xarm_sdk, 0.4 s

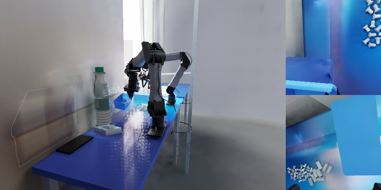R 215 -242 151, 28 18 -94, -30 -91 -27, 92. L 250 42 106, 20 -26 -95, -98 -1 -20, 3. Camera -152 1117 350, 27 -94 -19, -96 -28 0
right.set_servo_cartesian([214.5, -242.1, 150.7, -164.0, -11.8, -21.6])
right.set_gripper_position(848)
left.set_servo_cartesian([249.7, 42.5, 105.9, -168.0, -14.6, -92.6])
left.set_gripper_position(26)

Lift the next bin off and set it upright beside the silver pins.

right.set_servo_cartesian([228.4, -266.4, 122.9, -174.2, -23.1, -14.4])
right.set_gripper_position(850)
left.set_servo_cartesian([246.5, 65.3, 74.4, -175.5, 0.3, -91.4])
left.set_gripper_position(0)
